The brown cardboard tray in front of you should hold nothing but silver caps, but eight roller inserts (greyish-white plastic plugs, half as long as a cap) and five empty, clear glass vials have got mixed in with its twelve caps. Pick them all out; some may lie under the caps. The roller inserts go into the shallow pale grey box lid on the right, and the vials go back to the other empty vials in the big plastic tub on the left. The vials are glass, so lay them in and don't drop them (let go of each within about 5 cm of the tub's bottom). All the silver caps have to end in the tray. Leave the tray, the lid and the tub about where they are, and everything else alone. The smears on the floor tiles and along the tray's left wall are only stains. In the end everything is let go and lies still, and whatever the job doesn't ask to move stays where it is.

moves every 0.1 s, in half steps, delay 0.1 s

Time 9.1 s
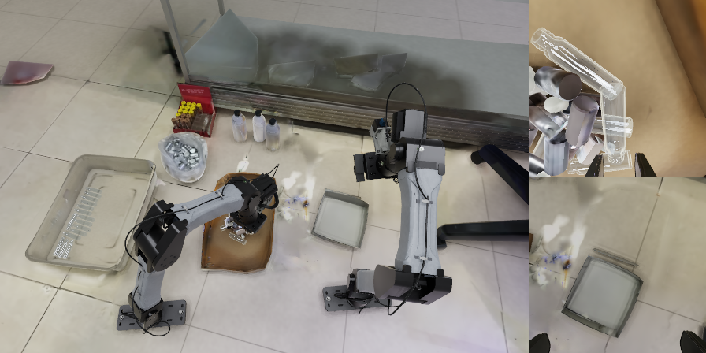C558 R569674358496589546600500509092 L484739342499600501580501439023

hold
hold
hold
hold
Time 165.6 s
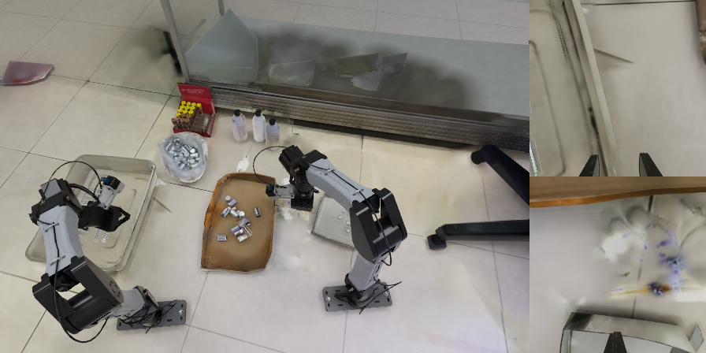C558 R525727356498600502517499598000 L389711342528587542593487465029

R409506508496516500500
R436508504496514498500
R436510504496514500500
R430508506496516500500
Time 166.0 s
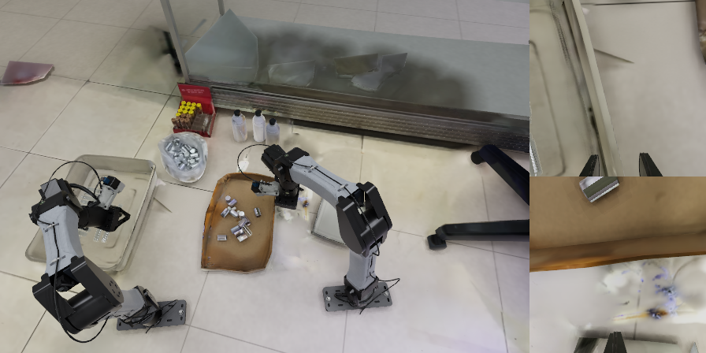C558 R513727358498600502522499598000 L389711342528587542593487465029

R411508507498514500500
R434510502498512500500
R434510502498514500500
R428510504496514498500
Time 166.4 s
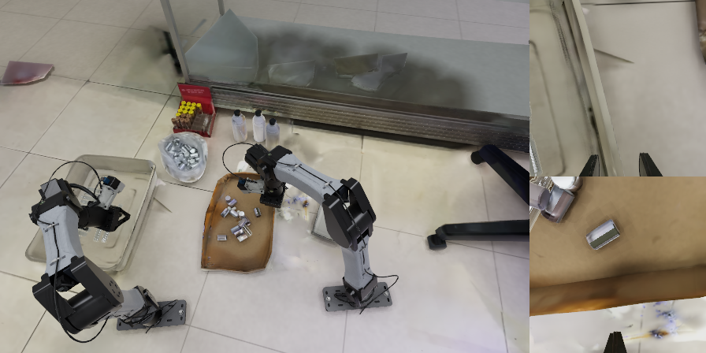C558 R502727359498600502526499597000 L389711342528587542593487465029

R409512506496514498500
R434514500496512498500
R434518500498512500500
R428518504498514500500
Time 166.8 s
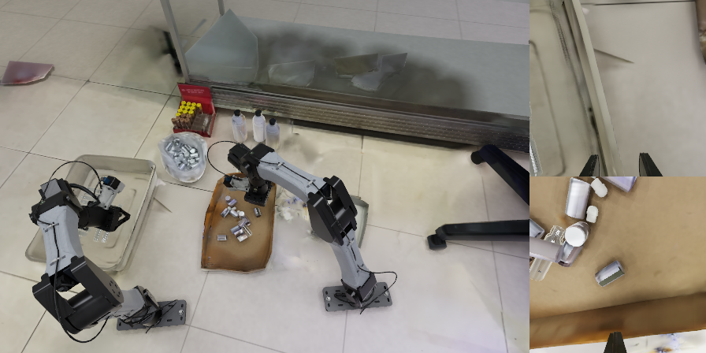C558 R491727361498600502530499595000 L389711342528587542593487465029

R410524504498514500500
R434526498496512498500
R448540497496512498500
R458544499498512498500
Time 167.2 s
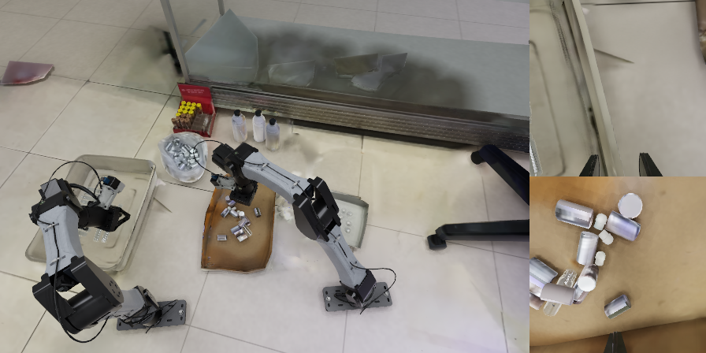C558 R480728362498600502534499594000 L389711342528587542593487465029

R458550499498510498500
R460550496498508498500
R466540496498506498500
R474536498
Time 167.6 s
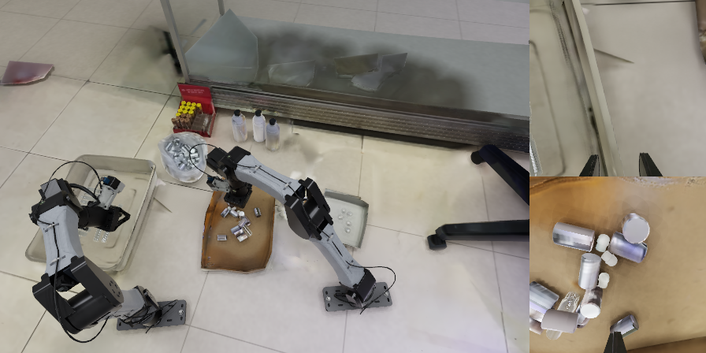C558 R475733362499600501538500592000 L389711342528587542593487465029

R478534499
R482536497
R482538495
R484538493
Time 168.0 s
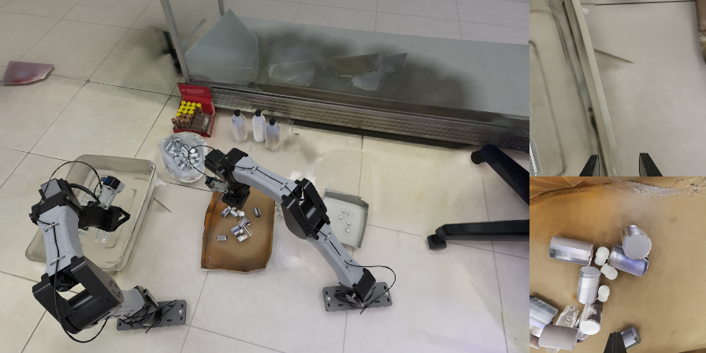C558 R473735363498600501539499592000 L389711342528587542593487465029

R489540491
R493542490
R497546488494502494500
R499544486494502494500
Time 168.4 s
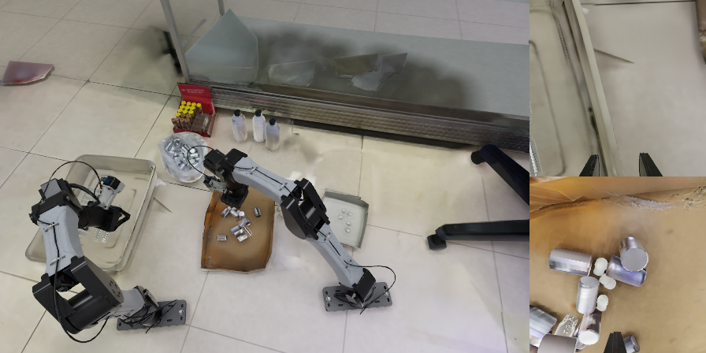C558 R472736364496600503539499592000 L389711342528587542593487465029

R499540484494502494500
R499538484494502494500
R499536486494502494500
R499536486494502494500
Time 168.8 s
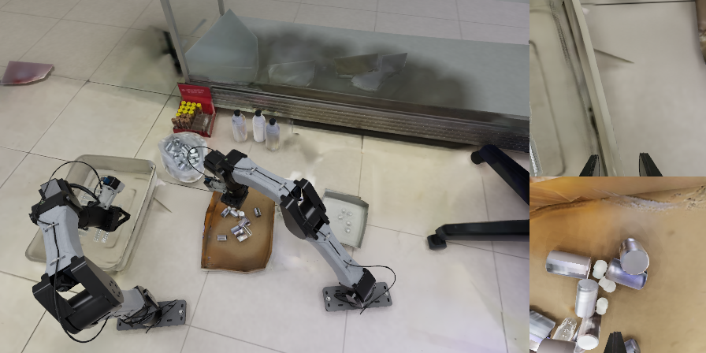C558 R472737364496600503540499592000 L389711342528587542593487465029

R499530486496500494500
R501520490
R500506496
hold
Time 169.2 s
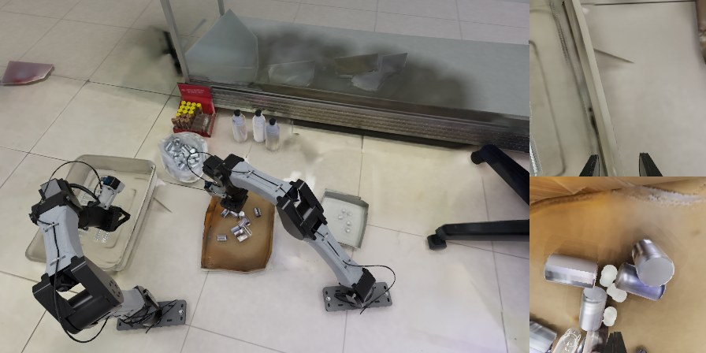C558 R472741362499600501540500592000 L389711342528587542593487465029

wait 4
R504508502498502500500
R510518503
R510522503
R508518500
R500508504
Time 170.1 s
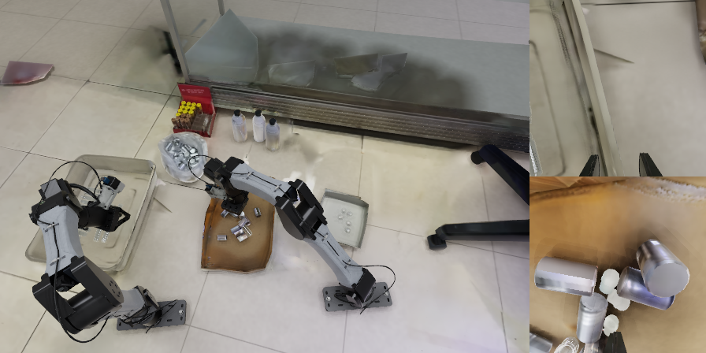C558 R472744361500600500540500592000 L389711342528587542593487465029

R500508506
R500506506
R500506506
R502504504500500500531
